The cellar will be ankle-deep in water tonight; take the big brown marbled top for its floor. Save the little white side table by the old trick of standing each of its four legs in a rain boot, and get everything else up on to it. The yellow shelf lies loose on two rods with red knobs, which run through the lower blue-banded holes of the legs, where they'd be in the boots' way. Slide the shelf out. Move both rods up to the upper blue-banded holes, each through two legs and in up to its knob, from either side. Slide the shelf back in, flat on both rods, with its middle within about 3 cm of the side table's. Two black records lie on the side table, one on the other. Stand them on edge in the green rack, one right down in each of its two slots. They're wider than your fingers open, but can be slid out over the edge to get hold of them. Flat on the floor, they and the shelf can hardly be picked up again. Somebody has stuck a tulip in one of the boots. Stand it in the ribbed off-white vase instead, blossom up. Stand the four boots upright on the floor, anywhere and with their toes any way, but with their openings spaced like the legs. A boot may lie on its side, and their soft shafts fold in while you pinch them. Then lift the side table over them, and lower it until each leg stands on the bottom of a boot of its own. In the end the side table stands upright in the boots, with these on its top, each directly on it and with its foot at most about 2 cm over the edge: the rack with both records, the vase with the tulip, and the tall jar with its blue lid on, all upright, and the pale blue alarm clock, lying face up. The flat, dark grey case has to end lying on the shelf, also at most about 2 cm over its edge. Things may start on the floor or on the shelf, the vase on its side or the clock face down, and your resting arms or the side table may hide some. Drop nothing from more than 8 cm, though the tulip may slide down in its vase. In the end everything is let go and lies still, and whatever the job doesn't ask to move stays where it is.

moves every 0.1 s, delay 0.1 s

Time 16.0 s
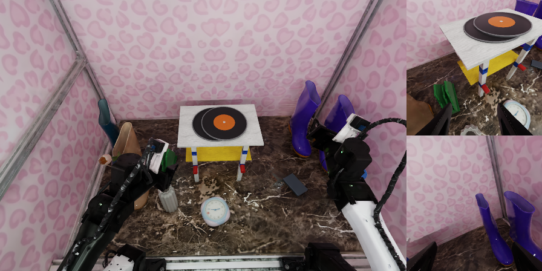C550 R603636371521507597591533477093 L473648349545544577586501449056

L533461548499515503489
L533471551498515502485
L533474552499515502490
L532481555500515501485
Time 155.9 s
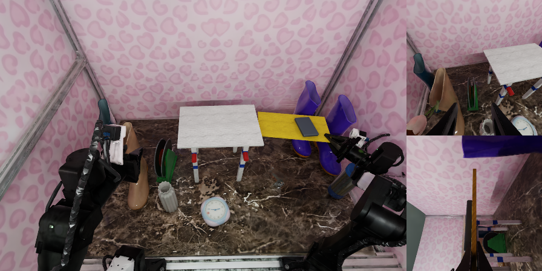C550 R614662382436501577500600499005 L451622340518535592598500481044

R478500494501488499495
R488500495500493500495
R495499495500496500495
R497499497
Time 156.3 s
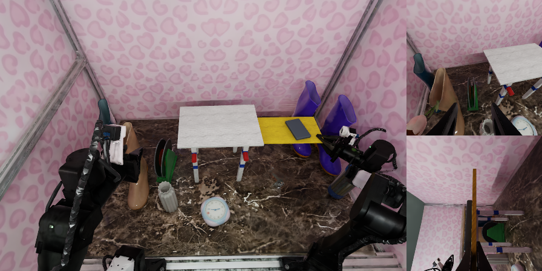C550 R607662381428500569501600500005 L451622340518535592598500481044

R497499497
R497499497
R498500498
R498499498
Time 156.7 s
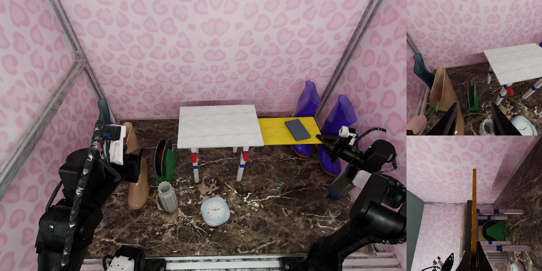C550 R607662381427500568501600500005 L451622340518535592598500481044

hold
hold
hold
hold
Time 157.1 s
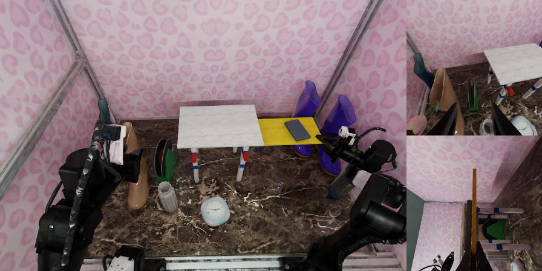C550 R607662381426500568501600500005 L451622340518535592598500481044

R498500500
R496500501
R496500501
R498500501
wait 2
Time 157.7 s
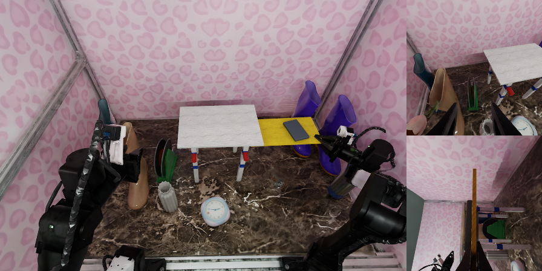C550 R605662381425500567501600500005 L451622340518535592598500481044

hold
R499500501500503501495
R497499501500503501495
R496499501
R497498501
R499497500
